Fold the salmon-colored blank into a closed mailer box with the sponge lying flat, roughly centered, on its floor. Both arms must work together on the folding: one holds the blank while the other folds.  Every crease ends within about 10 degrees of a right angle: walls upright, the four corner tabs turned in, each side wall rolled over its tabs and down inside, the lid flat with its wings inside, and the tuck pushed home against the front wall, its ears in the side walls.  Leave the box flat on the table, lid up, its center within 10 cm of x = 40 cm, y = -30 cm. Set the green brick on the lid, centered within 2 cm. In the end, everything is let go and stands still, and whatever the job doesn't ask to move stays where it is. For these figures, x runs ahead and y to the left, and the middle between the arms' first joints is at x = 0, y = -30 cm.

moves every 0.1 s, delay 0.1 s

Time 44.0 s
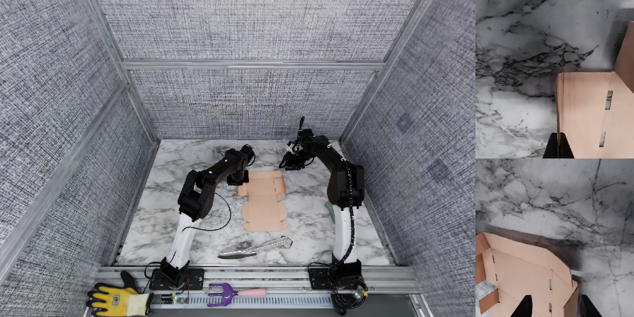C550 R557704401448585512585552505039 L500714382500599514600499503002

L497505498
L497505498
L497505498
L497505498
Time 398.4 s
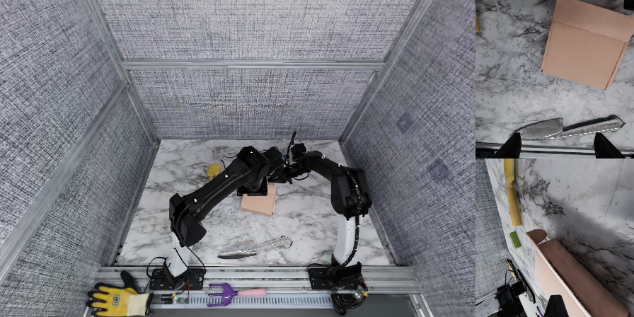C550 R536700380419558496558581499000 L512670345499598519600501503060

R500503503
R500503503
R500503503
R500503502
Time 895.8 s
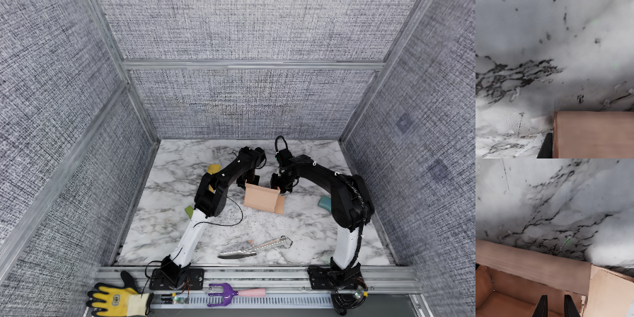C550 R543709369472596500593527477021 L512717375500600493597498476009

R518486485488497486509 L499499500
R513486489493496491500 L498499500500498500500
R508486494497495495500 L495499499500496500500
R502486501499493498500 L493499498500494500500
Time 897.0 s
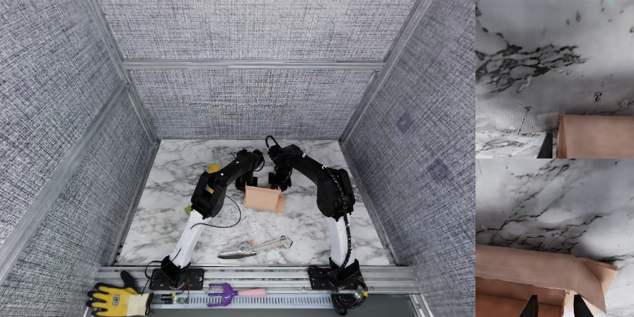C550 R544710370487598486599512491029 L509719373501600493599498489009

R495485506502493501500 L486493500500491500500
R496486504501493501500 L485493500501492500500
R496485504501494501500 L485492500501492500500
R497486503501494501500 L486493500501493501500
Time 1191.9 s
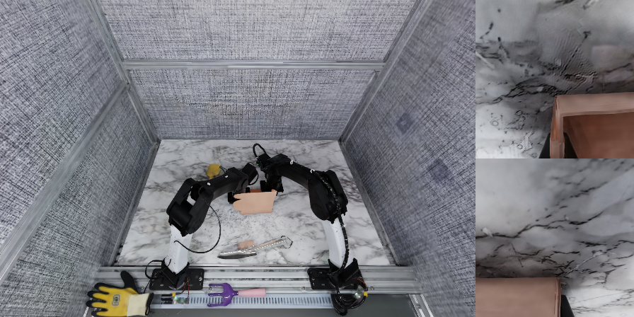C550 R538718367497600493600504505007 L502719361503599513600496503006

R496498499500499505500
R496498499500499505500
R496498499500500505500
R496498499500500505500
R496498499500500505500
R496498499500500505500
R496498499500500505500
R496498499500500505500
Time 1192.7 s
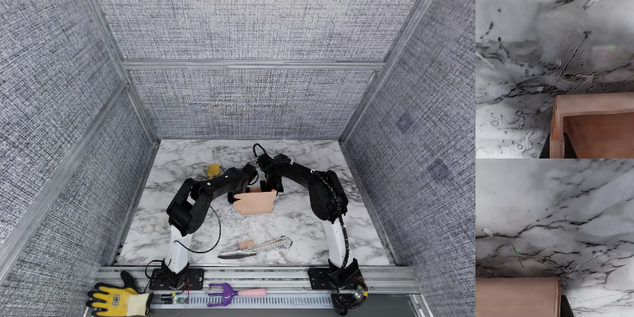C550 R538718367496600494600504505007 L502719361503599513600496503006

R496498499500500504500
R496498499499500504500
R496498499499500504500
R496498499499500504500
R496498499499500504500
R498498500500500502516
R500498500500501499516
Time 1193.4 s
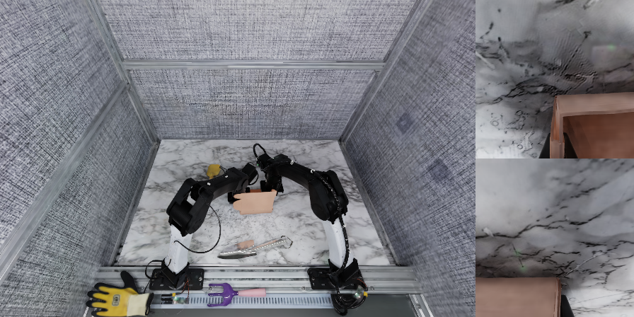C550 R537718368495600494600505505013 L502719361503599513600496503006

R502498498499501498509
R507498494497501496500
R507498494497501495500
R507498493497501495500
R507498490497500495500
R508498486497500495500
R508498482497500496500
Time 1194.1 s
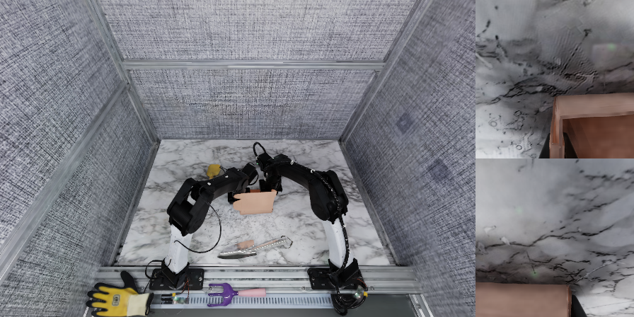C550 R536718369493600496600507505022 L502719361503599512600496503006

R508498479497500496500
R508497479497500496500
R508497479495500495500
R508499480494500495500
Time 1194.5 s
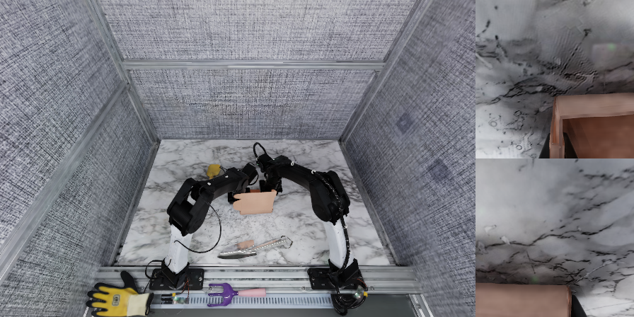C550 R536719369493600499600507505022 L502719361503599512600496502006

R508500479494500496500
R508502480494500496500
R508503480494500496500
R508503480494500495500
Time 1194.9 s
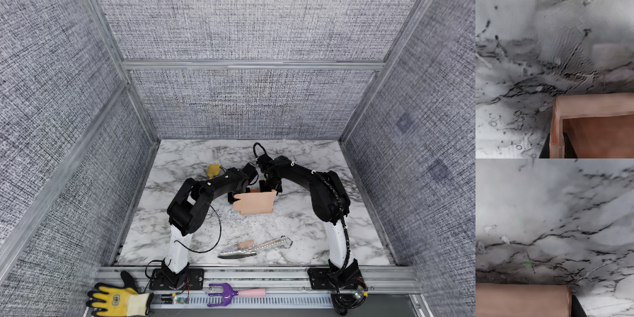C550 R536719369493600499600507505022 L502719361503599512600496502006

R508503479494500495500
R508503479493500495500
R508503480493500496500
R508503480493500496500
R508503479493500496500
R508503480493500496500
R508503481493500495500
R508503482493499496500
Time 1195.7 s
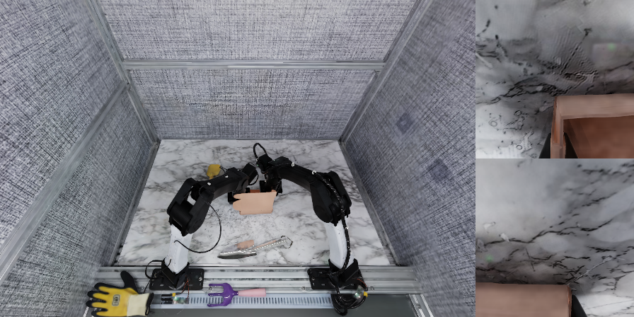C550 R536719368493600500600507504022 L502719361503599512600496502006

R507503484494499496500
R507503485494499497500
R507503486494499497500
R507503487494499497500
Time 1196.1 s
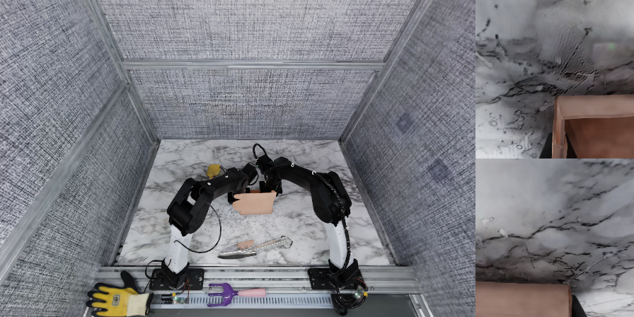C550 R536719367493600500600507505022 L502719361503599512600496502006

R507503488494499497500
R506503491496500497500
R506503494497500498500
R506503496498500498500
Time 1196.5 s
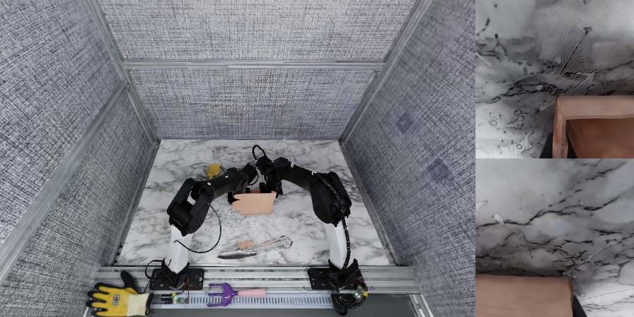C550 R536719365494600497600506505022 L502719361503599512600497502006

R506503497498500498500
R505503497 L500498501501500500508
R505503498 L500496501501500500508
R505503499 L500496501500500500505
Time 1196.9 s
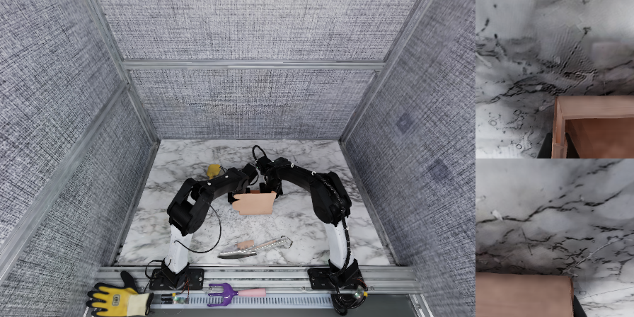C550 R536719364494600496600506505022 L503719361504599513600496501013

R505503500 L497496502
R505503501 L496483503498498496500
R504503501 L495469504496496492500
R504502502 L497470504496496493500
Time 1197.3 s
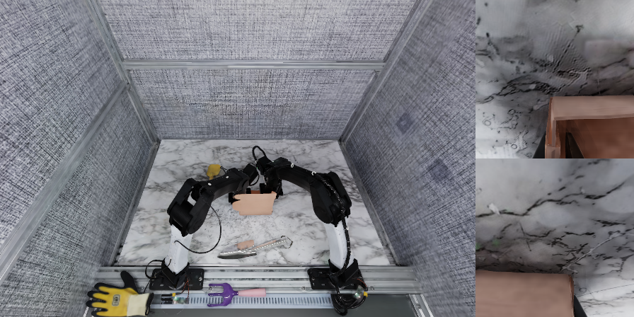C550 R536719363494600494600506505022 L503719360505599510600494501013

R504502503 L499471505499497494500
R504502503 L501475506501498496500
R503502503 L502478506502498497500
R503502504 L501479507503498497500
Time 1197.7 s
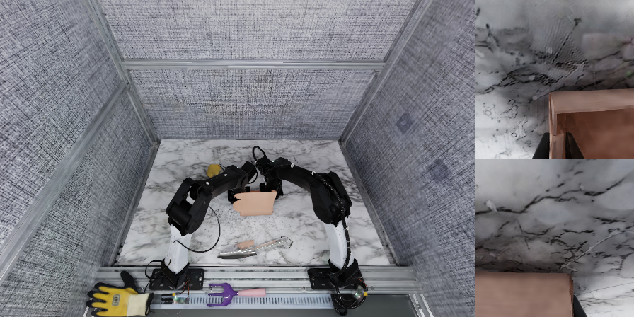C550 R536719363495600494600506505022 L503716359508599507600492503013

R503502504 L500480508503498497500
R503502504 L497479509503498498513
R503502504 L494476509503497498513
R502502503 L492462510503497498507
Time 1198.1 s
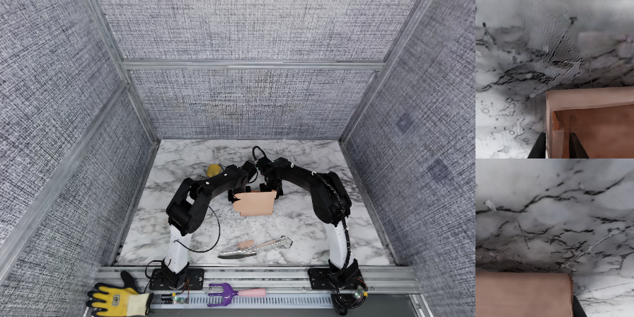C550 R536719363495600494600506505022 L504716360510599506599490503026

R502502503 L491449510503497499500
R502502503 L490448509503498499500
R502502503 L488459506503498500500
R502502503 L484475502501498502500
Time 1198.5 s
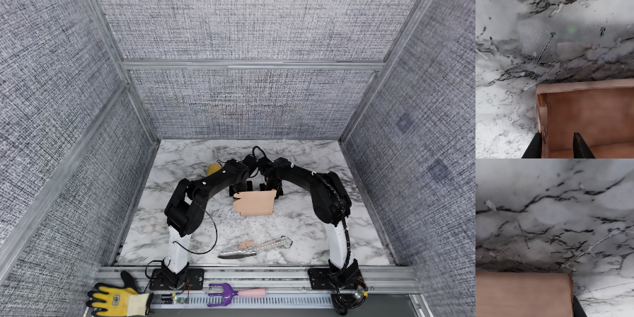C550 R536719363495600494600506505022 L506706362513599510599487502026

R502502503 L488485515497498500483
R502502503 L493486531495499496483
R501502503 L495488535496498495491
R501502502 L495500532493499496492
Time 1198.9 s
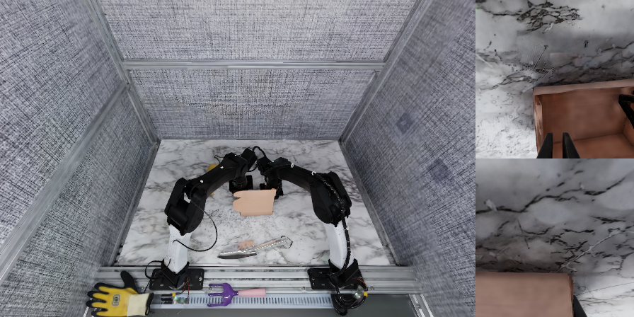C550 R536719363495600494600506505022 L507702370518598509598481503008

R501502502 L495506522491501497492
R501502502 L497504518492501497500
R501502502 L494507514494500498500
R500502502 L493508509495500499500
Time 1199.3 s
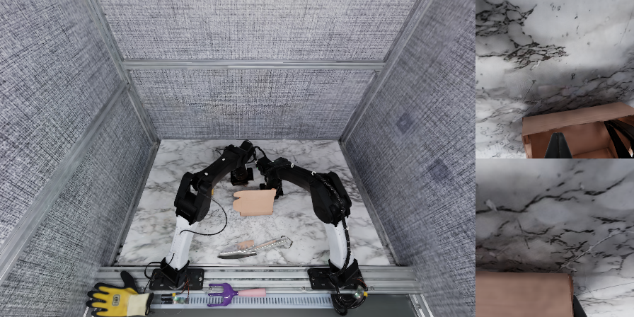C550 R536719363495600494600506505022 L509705376523597503597477504000

R501502502 L493507509496500500500
R500502502 L493508507497499501500
R501502502 L491507506
R500502502 L490506505
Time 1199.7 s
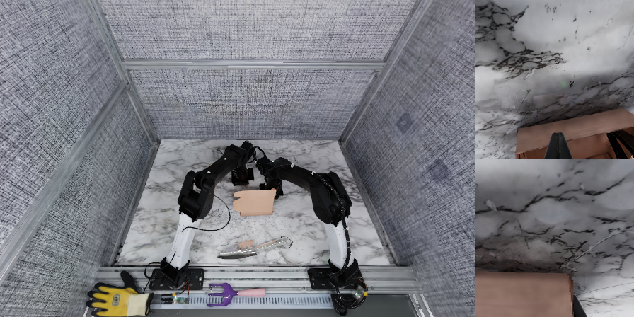C550 R536719363495600494600506505022 L511708376524597500597476503000

R501502502 L490508505
R500501502 L490511504
R501502502 L490513502498498502500
R501502502 L490511502498498502500
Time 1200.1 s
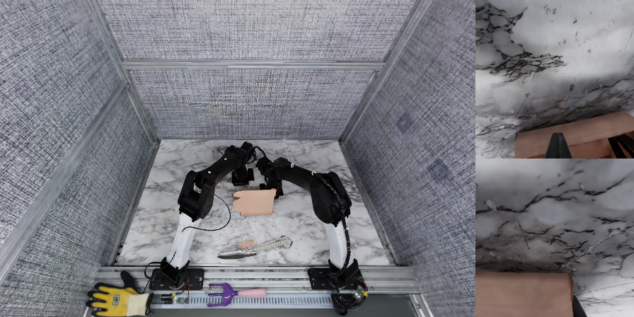C550 R536719363495600494600506505022 L511710377524597500597476503000

R501502502 L490508503
R500502502 L490506503
R500502502 L490505503
R500502502 L490504503498498502500
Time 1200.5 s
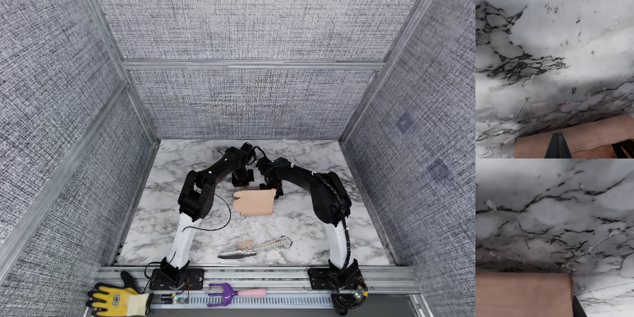C550 R536719363495600494600506505022 L511711377525597501597475503000

R500502502 L489505502498498502500
R500502502 L490504502498498502500
R501502502 L491501502
R501502502 L494500500
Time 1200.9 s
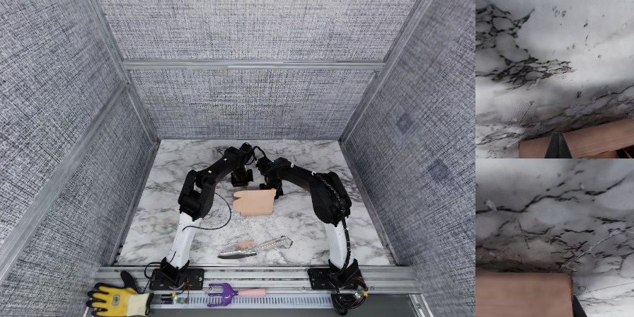C550 R536719363495600494600506505022 L509712378524597500597476505000

R501502502 L497499499
R500502502
R500502502
R500502502
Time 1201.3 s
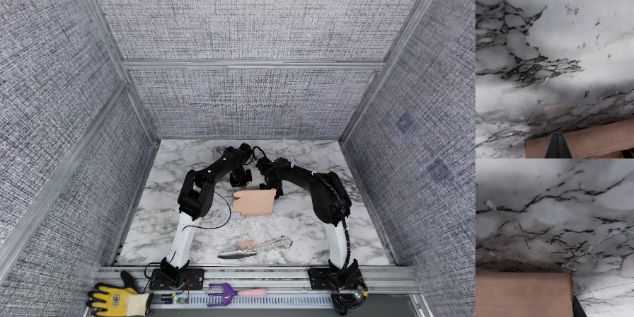C550 R536719363495600494600506505022 L508712377523597498597477505000

R501502502 L501498502
R501502502 L501498502
R501502502 L501499502
R500502502
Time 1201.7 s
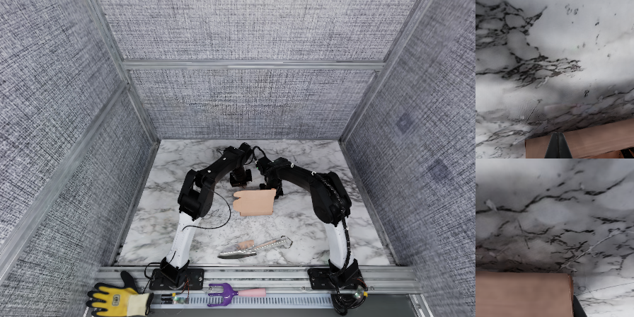C550 R536719363495600494600506505022 L508712377523597499597477505000

R500502502
R500503502
R501504502
R501504502 L501500496
R501503502 L501500492
R501503501 L501501490
R501503501 L499499491
R501503501 L501493492
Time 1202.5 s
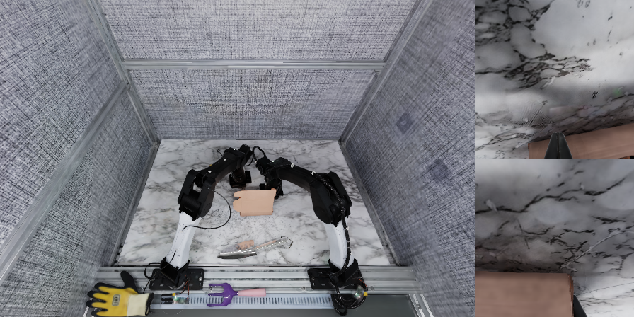C550 R536719363495600494600506505022 L507715375521598496598479506000

R501503501 L503489492503499498500
R501503501 L504487490503499498500
R501504501 L505484490504500497500
R501504501 L505484492503499497500
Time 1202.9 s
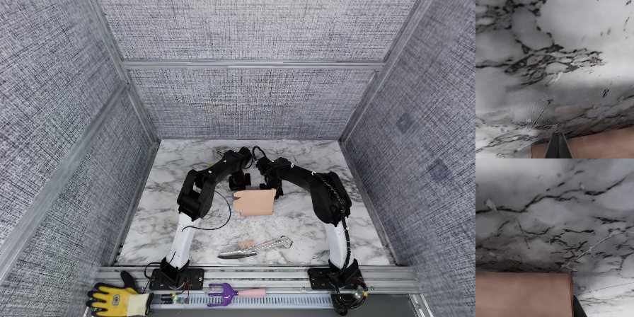C550 R536719363495600494600506505022 L507716374521598497598479505000

R501503501 L504485494503499498500
R501503501 L503486496502499498500
R501504501 L503487496502499498500
R501504501 L503487496502499498500
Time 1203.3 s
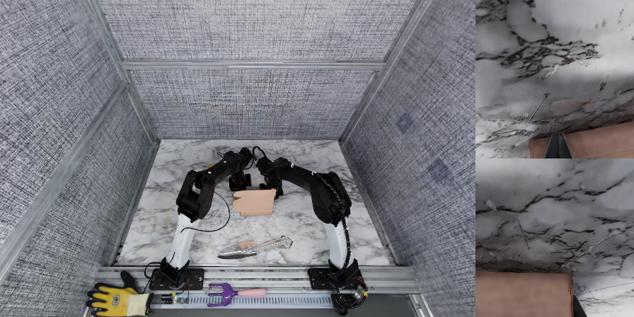C550 R536719363495600494600506506022 L507716373521598497598479504000

R501504501 L503487496502499498500
R501503501 L503488497502499498500
R501503501 L502491498
R501504501 L501497499
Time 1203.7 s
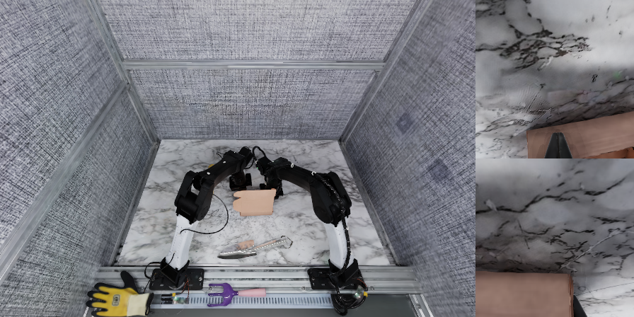C550 R536719363495600494600506506022 L508712372523597500597477504000

R501504501
R501504501 L500503500
R501503501
R501503501
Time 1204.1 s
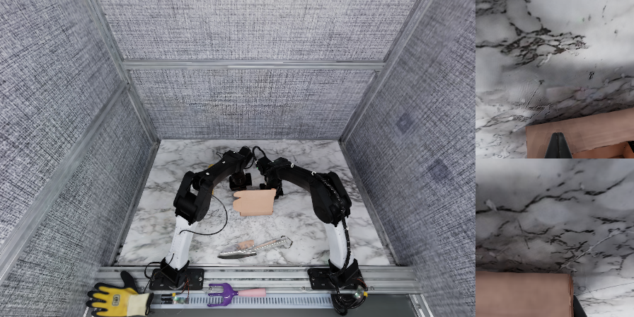C550 R537719363495600494600506506022 L508712372523597500597477505000

R502503501
R501503501
R501503501
R501503501 L500501499
R501503502 L500502497
R501503502 L500502496
R501503501 L500501496
R501504501 L501498497
R501503502 L501497498
R501503501 L501496498
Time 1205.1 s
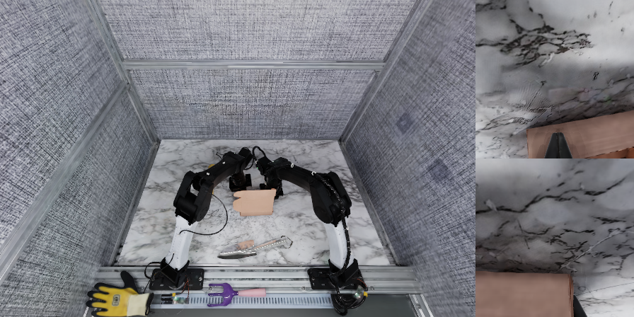C550 R537719363495600494600506506022 L508713372523597499597477505000

R501503501 L501496498
R501503501 L500494504
R501503501 L498492510
R501503501 L493473511500498500500
R501503501 L488456511500497500500
R501503501 L484456504498489501500
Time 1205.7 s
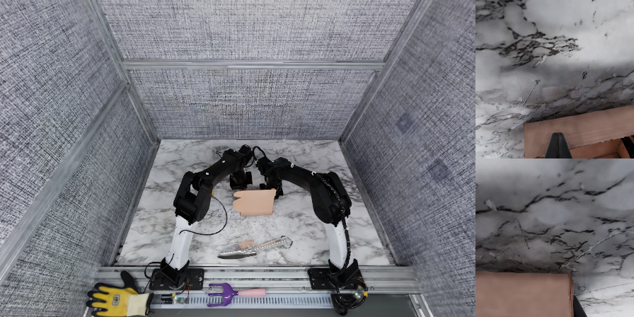C550 R537719363495600494600506506022 L509706374524597501597476505000

R501503501 L480461498496482502500
R501503501 L479464492494477503514
R501503501 L481463492495474503507
R501503501 L481461494497472503510
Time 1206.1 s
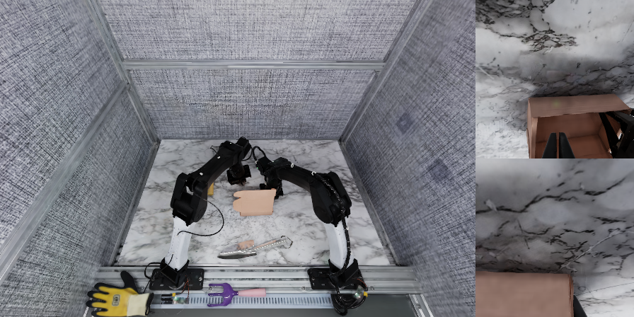C550 R537719363495600494600506506022 L506696373523597501595477522010

R501503501 L480462494497471504500
R501503501 L480462493497470504512
R501503501 L481463493497470504508
R501504501 L481465490497470505512
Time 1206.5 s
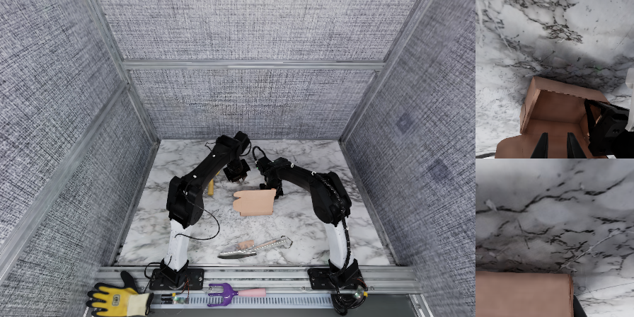C550 R537719363495600494600506506022 L503685370522598504586479546020

R501503501 L483465489497470505508
R501503501 L485466486497470505512
R501503501 L486467483496470505508
R501503501 L490473475496471505512
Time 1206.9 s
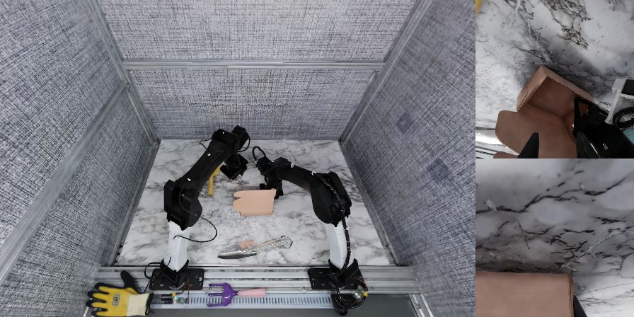C550 R537719363495600494600506506022 L500675368518598508570482569035

R501504501 L493479470496471505508
R501503502 L495488468496473505512
R501503502 L496495471496475505508
R501503501 L495501477496477505500
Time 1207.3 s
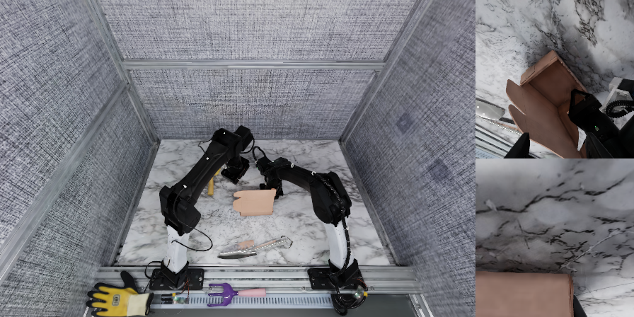C550 R537719363495600494600506506022 L501669359514599509553485584050

R501503501 L494503487498483505500
R501503502 L494503490498486504500
R501503502 L494501492499488504500
R501503501 L495500492500489503500
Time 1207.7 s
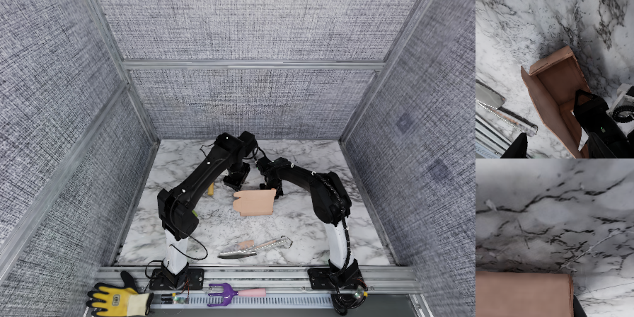C550 R537719363495600494600506506022 L502670354511599507540489591050

R501503501 L496500491500490503500
R501503501 L496500492500490503500
R501503501 L497500493500490503500
R501503501 L497500495500491504500
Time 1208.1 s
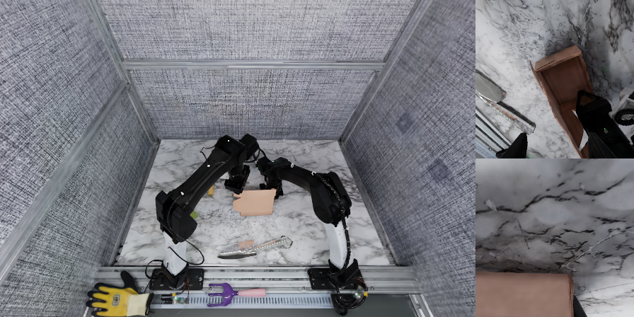C550 R537719363495600494600506506022 L502670351510599508533490594050

R501503501 L496501497500494504500
R501503501 L495501499501496503500
R501503501 L494500501501497503500
R501503501 L494500501501498503500
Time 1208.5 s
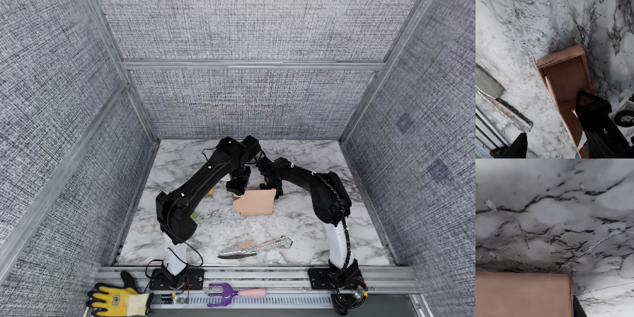C550 R537719363495600494600506506022 L502670350509599508529490595050

R501504501 L495500501501499503500
R501503501 L495500501501499503500
R501503501 L496500501
R501503501 L497500501
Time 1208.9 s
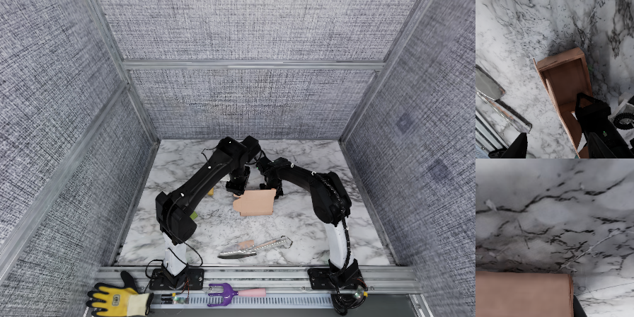C550 R537719363495600494600506506022 L502670350508599509528489595050

R501503501
R501503501
R501503501
R501503502
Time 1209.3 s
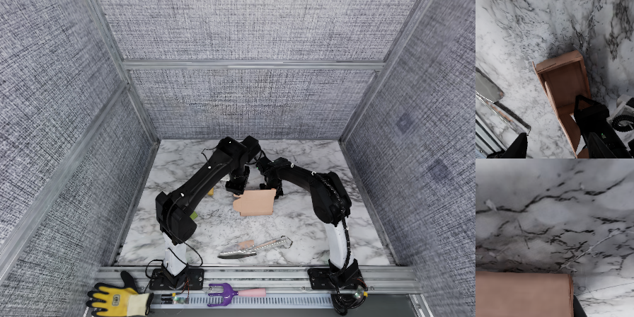C550 R537719363495600494600506506022 L501670351507599509528489595050

R501503502
R501503502 L499500512500499499500
R501503501 L498501526501498499500
R500503502 L497503538502498499495
R500503501 L495510545501498500495
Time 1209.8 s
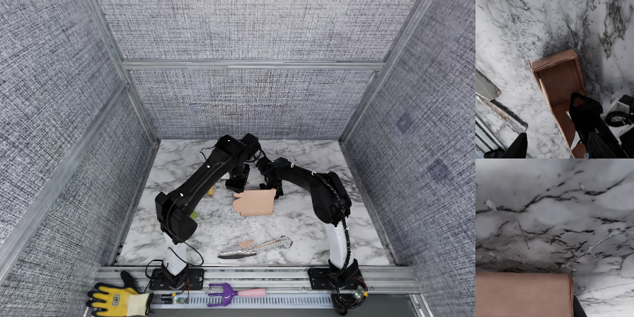C550 R537719363495600494600506506022 L502667355510599513525485596048

R501503502 L498521544498500499482
R501503502 L504527543498502498485
R501503502 L507526534497503497492
R500503501 L511534527494503494484
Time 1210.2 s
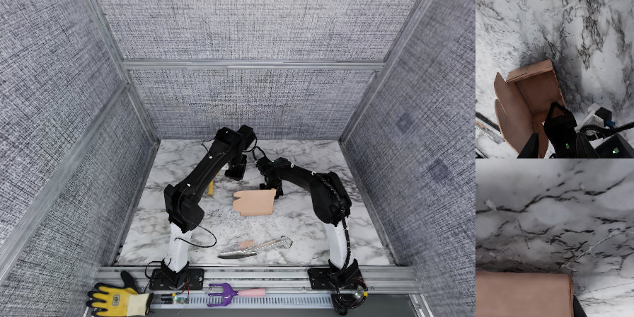C550 R537719363495600494600506506022 L500672367508599512523486596031

R500503502 L512540523492504491484
R501503502 L512540520492503490492
R501503502 L512548515490503492485
R501503502 L514552510488502494485
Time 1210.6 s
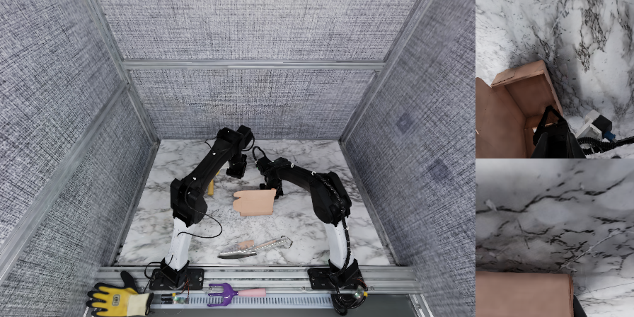C550 R537719363495600494600506506022 L502681372514599506523491597004

R500503501 L514549506488502495500
R500503501 L512550499487502496500
R500503501 L510550492486501496500
R501503502 L508542491488501497500
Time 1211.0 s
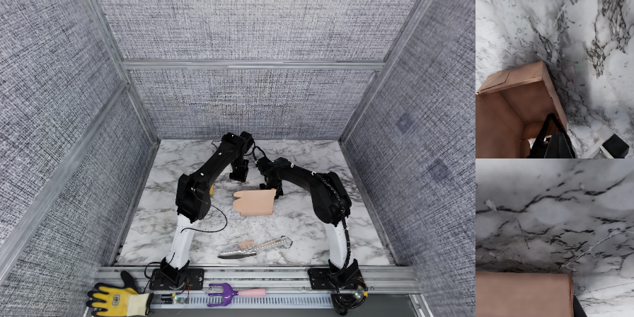C550 R537719363495600494600506506022 L506693371516599495524501597000

R501503502 L509538488489501497500
R501503502 L509533486490501497500
R501503502 L508531484490501497500
R501503502 L507523489493500497500
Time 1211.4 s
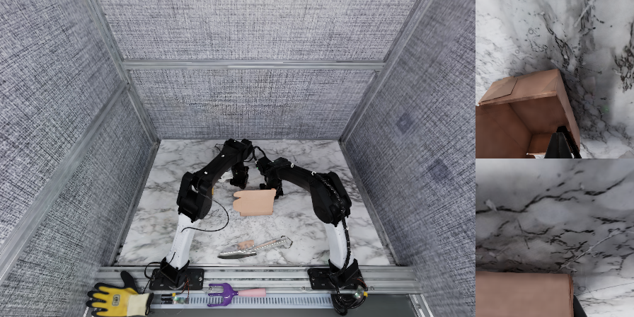C550 R537719363495600494600506506022 L506701367517598486524509597000

R500503501 L508521492495500496500
R500503501 L508520493496500497500
R501503501 L507519493496500497500
R501503502 L507516494496500497500
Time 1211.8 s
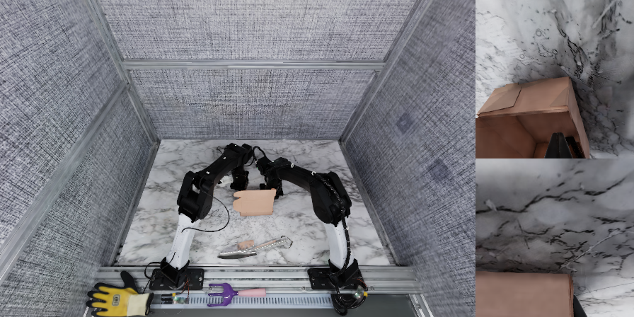C550 R537719363495600494600506506022 L506706365517597484524512596000

R501503501 L506513495496500497500
R501503501 L505514496497499497500
R501503501 L504516496497499498500
R501503502 L504517495497499498500
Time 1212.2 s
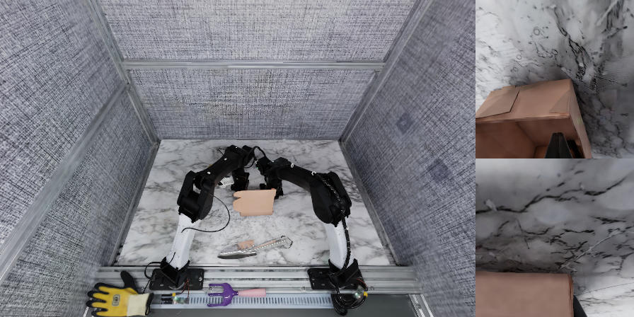C550 R537719363495600494600506506022 L507709365517597483524512596000

R501503501 L505512497497500498500
R501504501 L505509497497500498500
R501503501 L504508497497500498500
R501503501 L504508497497500498500
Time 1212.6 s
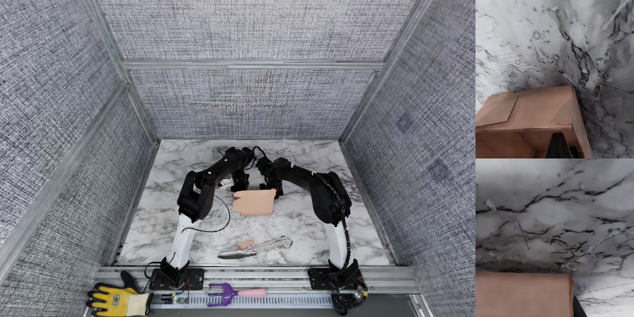C550 R537719363495600494600506506022 L507710365518597483524512596000

R501503501 L504508497497500498500
R501503501 L504508497497500498500
R501503501 L503508497497500498500
R501503501 L502508497497500499500
R501503501 L500507497
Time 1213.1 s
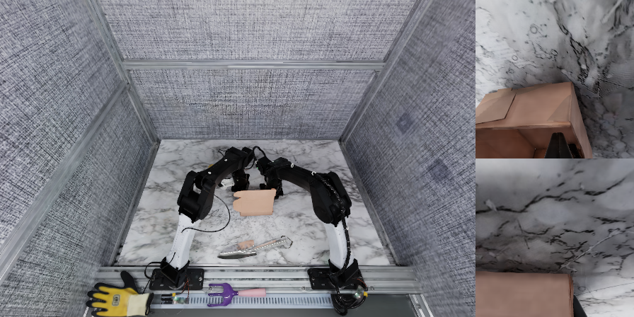C550 R537719363495600494600506506022 L508710364520596482525512596000

R501503501 L500506498
R501503501 L499503499
R501503501
R501503501
